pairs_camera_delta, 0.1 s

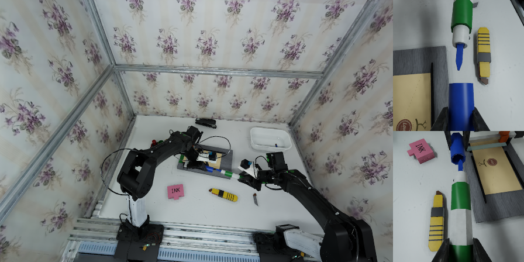R 214 223 805, -71 21 67, 37 -70 61, 24. L 46 185 851, 61 65 46, -30 72 -63, 26. Camera 889, 1 -65 -76

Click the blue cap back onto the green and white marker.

R: position x=-1 y=+0 z=+1 rotation rx=+0.3 ry=+0.0 rz=-0.1 grip=-10 | L: position x=+1 y=-8 z=-5 rotation rx=-0.4 ry=-1.0 rz=-0.3 grip=-6
